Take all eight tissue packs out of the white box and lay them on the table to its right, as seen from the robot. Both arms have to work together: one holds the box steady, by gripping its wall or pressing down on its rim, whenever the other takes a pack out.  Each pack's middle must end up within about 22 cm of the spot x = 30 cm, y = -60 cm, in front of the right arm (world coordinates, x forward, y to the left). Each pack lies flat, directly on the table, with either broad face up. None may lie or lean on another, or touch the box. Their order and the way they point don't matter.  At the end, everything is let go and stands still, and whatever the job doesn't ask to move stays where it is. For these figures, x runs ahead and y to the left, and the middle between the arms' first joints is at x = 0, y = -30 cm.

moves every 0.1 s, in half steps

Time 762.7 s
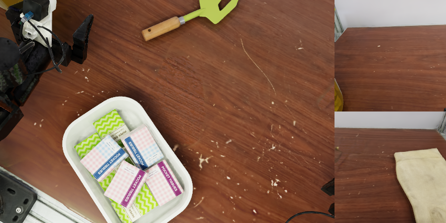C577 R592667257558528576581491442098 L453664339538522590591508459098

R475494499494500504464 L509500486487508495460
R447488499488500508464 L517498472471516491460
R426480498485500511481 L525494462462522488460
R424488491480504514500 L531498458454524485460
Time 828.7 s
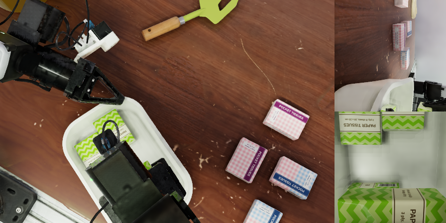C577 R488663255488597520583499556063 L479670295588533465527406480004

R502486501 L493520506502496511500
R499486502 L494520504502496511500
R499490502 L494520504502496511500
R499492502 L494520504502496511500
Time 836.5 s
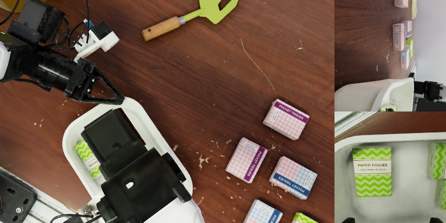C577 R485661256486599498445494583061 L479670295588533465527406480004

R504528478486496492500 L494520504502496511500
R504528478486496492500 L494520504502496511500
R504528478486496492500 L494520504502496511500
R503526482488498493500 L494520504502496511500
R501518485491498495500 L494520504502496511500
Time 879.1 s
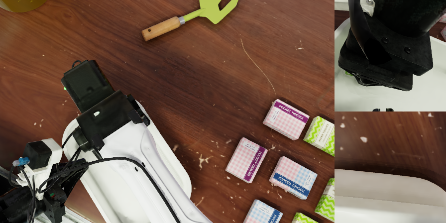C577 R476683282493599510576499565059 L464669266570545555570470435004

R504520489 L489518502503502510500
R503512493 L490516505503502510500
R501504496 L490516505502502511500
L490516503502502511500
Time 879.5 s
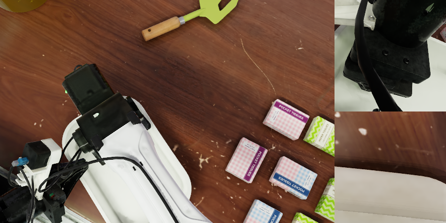C577 R476685281494599508576499565059 L464669266571544555570469435004

L490516503502502511500
L490516503502502511500
L490516503502504511500
L491516501502502511500
L491516501502502511500
L491516501502502511500
L491516501502504511500
R500498500500500500470 L491516501502504511500
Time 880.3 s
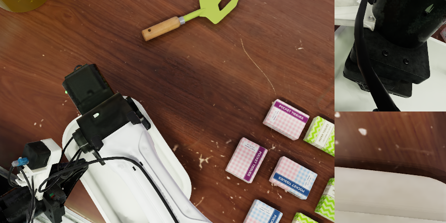C577 R476685281494599508576499565052 L464669266571544556570469435004

R500498500500500500470 L491516501502504511500
R500498500499500502484 L491516501502502511500
R500498500499500502488 L491516501502502511500
R500472500500500500488 L491516501502502511500
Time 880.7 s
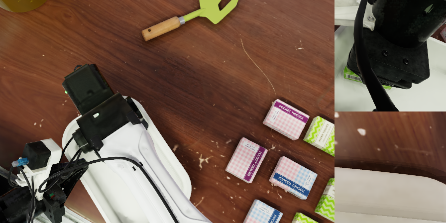C577 R476685281494599509576499565042 L464669266571544556570470435004

R500446500500500500488 L491516501502504511500
R508414495 L491516501502504511500
R516388491 L491516501500502511500
R533372480 L491516501500502511500
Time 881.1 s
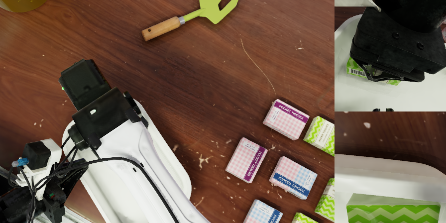C577 R477679280496600506576499565042 L464669266571544556570470435004

R544354474 L491516501500502511500
R533376485505500504490 L491516501500504511500
R524412494505498504490 L491516501500504511500
R515450499 L491516501500502511500
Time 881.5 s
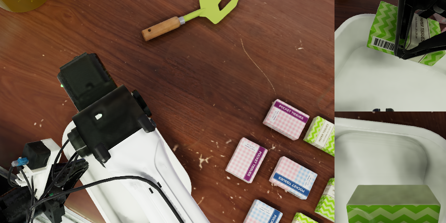C577 R480665277495600507576499565041 L464669266571544555570469435004

R511472498 L491516501502502511500
R508472501 L491516501502502511500
R505472504505498504490 L491516501502502511500
R504472506505500504490 L491516501502504511500
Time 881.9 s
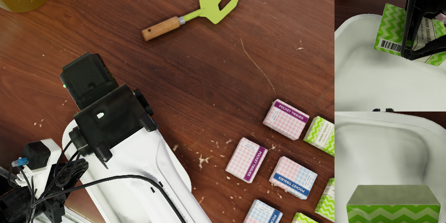C577 R481665276496600506576499566042 L464669266571544556570469435004

R500474506504500506490 L491516501502504511500
R498476506505500504490 L491516501502502511500
R497484503 L491516501500502511500
R498494499 L491516501500502511500
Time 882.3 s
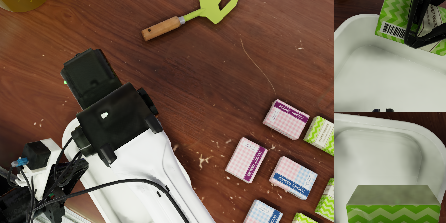C577 R481661277494599508576499565041 L464669266571544556570469435004

L491516501502504511500
R498504499 L491516501502504511500
R500504500 L491516501500502511500
R500504500 L491516501500502511500
R500504500 L491516501500502511500
R500504500 L491516501502502511500
R500504500 L491516501502504511500
R500504500 L491516501502504511500
R500504500 L491516501500502511500
R529504498500508500490 L491516501500502511500
R555504495500516500490 L491516501500502511500
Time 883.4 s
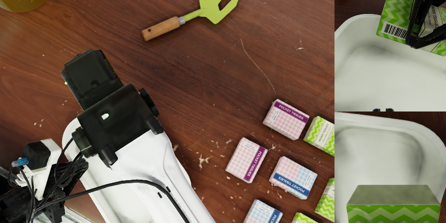C577 R482661277494599508576499565041 L464669266571544556570469435004

R580502492500524500490 L491516501502504511500
R588492499503530503490 L491516501502504511500
R585490502505530504490 L491516501500502511500
R581494501506530502490 L491516501500502511500
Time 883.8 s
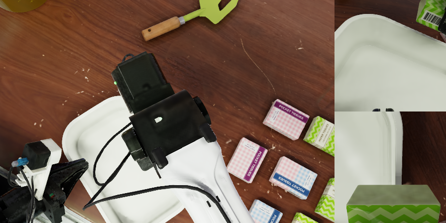C577 R498661275496600508585500553042 L464669266571544556570469435004

R580500498504528501490 L491516501500502511500
R581502496504528501490 L491516501502502511500
R584502498504530501490 L491516501502504511500
R584500498504530501490 L491516501502504511500
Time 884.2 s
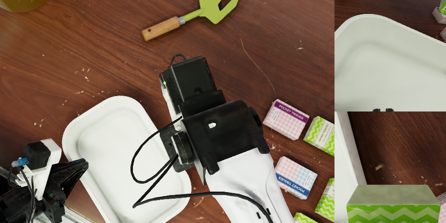C577 R512661273497600509592500540042 L464669266571544556570470435004

R584502498504528501490 L491516501500502511500
R585504496502528501490 L491516501500502511500
R583506495502528501490 L491516501500502511500
R583508495502528501490 L491516501502504511500
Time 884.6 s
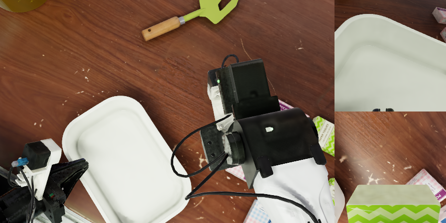C577 R526660272498600509597500525041 L464669266571544556570470435004

R584510493503528499490 L491516501502504511500
R582512492503528499490 L491516501500502511500
R582516492502526501490 L491516501500502511500
R583522495502526501490 L491516501500502511500
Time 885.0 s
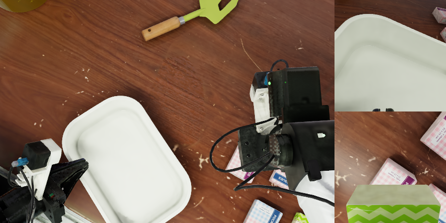C577 R540662270500600510600499509041 L464669266571544556570470435004

R583524495503526499490 L491516501500502511500
R581526494503526499490 L491516501502504511500
R579524495503524499490 L491516501502504511500
R581524496503524499490 L491516501500502511500
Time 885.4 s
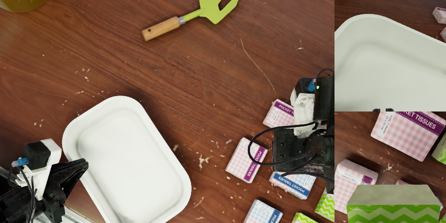C577 R554665269501600510600499494041 L464669266571544556570470435004

R582524497503524499490 L491516501500502511500
R583528495500524500490 L491516501500502511500
R582532492500524500490 L491516501502504511500
R582538492497522501490 L491516501502504511500
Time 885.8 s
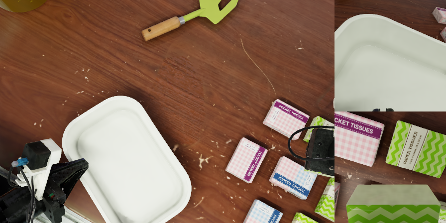C577 R567666268503599512598499480041 L464669266571544556570470435004

R580546492496522500490 L491516501500502511500
R577552493495522502490 L491516501500502511500
R579550494495522502490 L491516501500502511500
R582548497497522501490 L491516501500502511500
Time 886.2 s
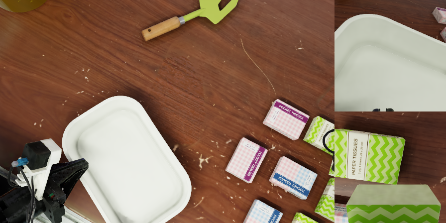C577 R580670265505599510594499466041 L464669266571544556570470435004

R581544501499522502490 L491516501502504511500
R573556506500520500490 L491516501502504511500
R566570508500516500490 L491516501500502511500
R550574508500514500490 L491516501500502511500
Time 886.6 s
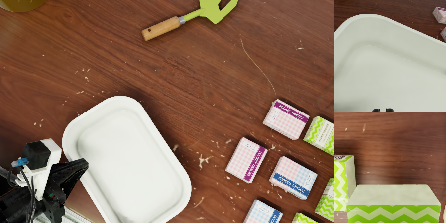C577 R593677264506599509589499454041 L464669266571544556570469435004

R531570508500508500490 L491516501500502511500
R515562506 L491516501500502511500
R504552501 L491516501502504511500
R498546499 L491516501502504511500
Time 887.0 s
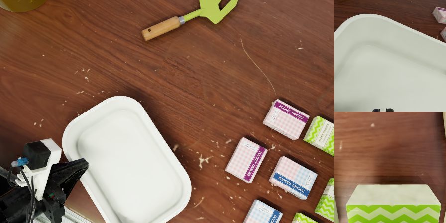C577 R596682265507599511588499452041 L464669266571544556570470435004

R497536497497502503522 L491516501500502511500
R497530497495502502522 L491516501500502511500
R496522494494502504515 L499504504500502511500
R495516492494502504500 L508490507502504511500
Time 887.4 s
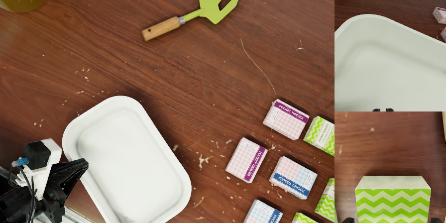C577 R596683265507599511588499452062 L464669267570544556570470435004

R495494492494502504500 L514462509500504511500
R493472491494502504500 L520434510502504507500
R494446493 L515402506503504503500
R496426494 L516368502503504493500
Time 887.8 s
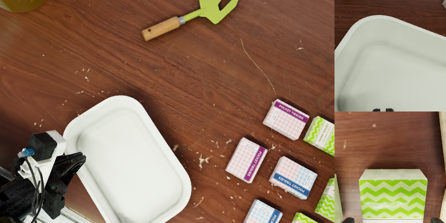C577 R596678265506599510588499452062 L463666268566552554572478434004

R495430492 L515382499503502486540
R493446489 L511416506503498486540
R490468486 L507446509504496489521
R492480486494502504500 L512448507502496484500
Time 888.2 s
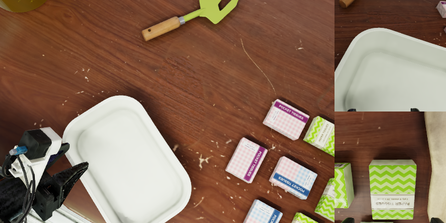C577 R596670265506599510588499452062 L462660269565554553571481432044

R495480492 L518442503501496479500
R498476495 L523438502498496476500
R497476497 L523436502498494476500
R498480495 L523436500499494474500
